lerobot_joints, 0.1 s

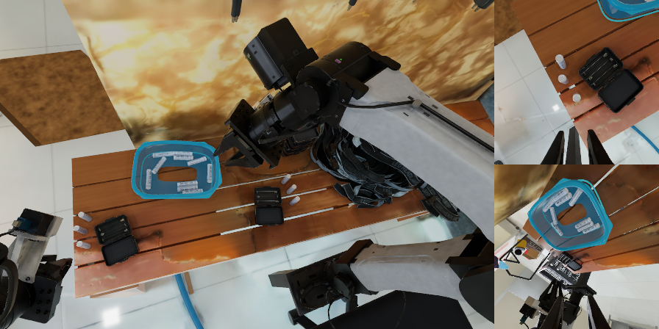R joints 21 86 74 -62 -29 71, 267 -124 178, 6 54 -84, -71 -56 -42, 25. L joints -35 52 31 -39 -1 -3, 189 181 83, 41 -27 -87, -54 -84 1, 24. Camera 89 -30 615, 32 -26 -91, -32 -93 16
{"right_j1.pos": 20.6, "right_j2.pos": 85.6, "right_j3.pos": 73.6, "right_j4.pos": -61.7, "right_j5.pos": -28.8, "right_j6.pos": 71.0, "right_grip.pos": 26, "left_j1.pos": -34.7, "left_j2.pos": 52.4, "left_j3.pos": 30.5, "left_j4.pos": -38.7, "left_j5.pos": -0.7, "left_j6.pos": -2.6, "left_grip.pos": 25}

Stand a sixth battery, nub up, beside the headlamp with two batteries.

{"right_j1.pos": 20.6, "right_j2.pos": 85.6, "right_j3.pos": 73.6, "right_j4.pos": -61.7, "right_j5.pos": -28.8, "right_j6.pos": 71.0, "right_grip.pos": 26, "left_j1.pos": -34.9, "left_j2.pos": 50.8, "left_j3.pos": 33.1, "left_j4.pos": -40.2, "left_j5.pos": -0.7, "left_j6.pos": -2.8, "left_grip.pos": 26}
